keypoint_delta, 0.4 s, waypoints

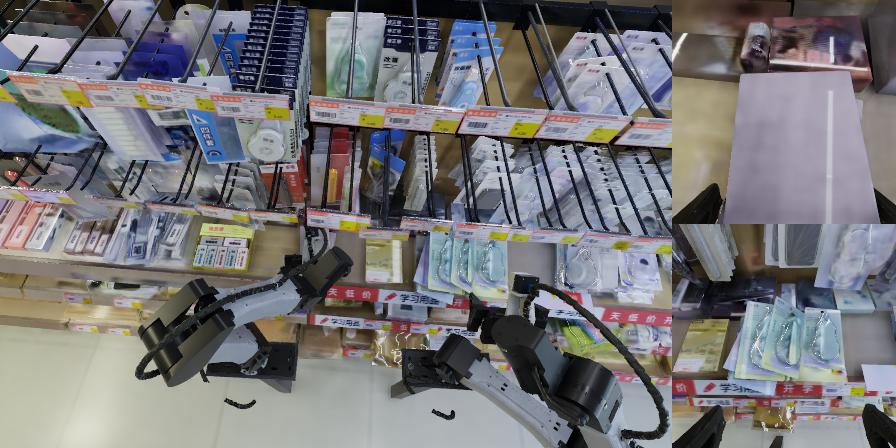R 329 709 215, 5 55 83, 100 1 -6, 93. L -46 878 379, -5 69 72, 100 2 5, 93. Camera 924, 1 88 48, 100 -1 0

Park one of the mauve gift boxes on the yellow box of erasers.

L503499501487500499515502502
